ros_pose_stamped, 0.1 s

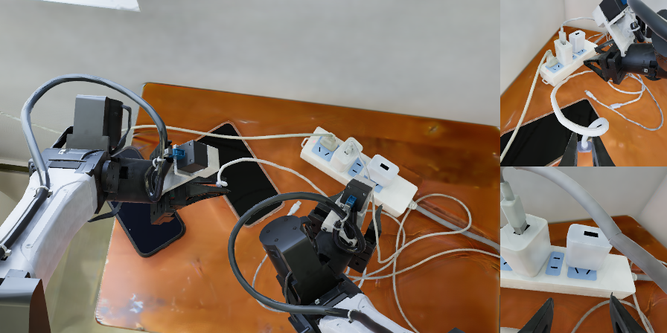R 363 -105 39, 80 -42 -42, -39 -91 16, 52. L 348 105 103, 17 -88 -44, -97 -22 7, 12. Camera 165 35 846, 28 4 -96, 13 -99 0
right_pose: {position: {x: 0.3632, y: -0.1049, z: 0.0394}, orientation: {x: 0.833, y: -0.127, z: 0.509, w: 0.175}}
right_gripper: {position: 0.0516}
left_pose: {position: {x: 0.3477, y: 0.1053, z: 0.1032}, orientation: {x: 0.676, y: -0.514, z: 0.392, w: 0.353}}
left_gripper: {position: 0.0116}

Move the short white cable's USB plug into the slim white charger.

right_pose: {position: {x: 0.3861, y: -0.0758, z: 0.1023}, orientation: {x: 0.805, y: -0.187, z: 0.547, w: 0.133}}
right_gripper: {position: 0.0513}
left_pose: {position: {x: 0.3360, y: 0.1198, z: 0.1095}, orientation: {x: 0.657, y: -0.526, z: 0.413, w: 0.348}}
left_gripper: {position: 0.0000}
